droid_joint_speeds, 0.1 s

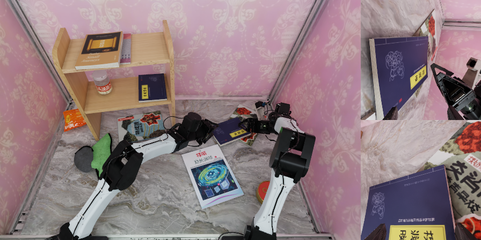R joints -21 128 93 -29 -46 -17, 511 -376 57, 54 56 -63, 28 -83 -49, 68. L joints -45 145 115 5 12 -85, 465 -213 86, 48 -77 -43, 23 -36 90, 53. Camera -121 -53 877, 63 0 -78, 0 -100 0

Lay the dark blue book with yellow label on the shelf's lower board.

[-0.04, 0.04, -0.27, 0.39, -0.11, 0.05, 0.25, -0.01, 0.01, -0.04, 0.05, 0.03, 0.03, 0.42]
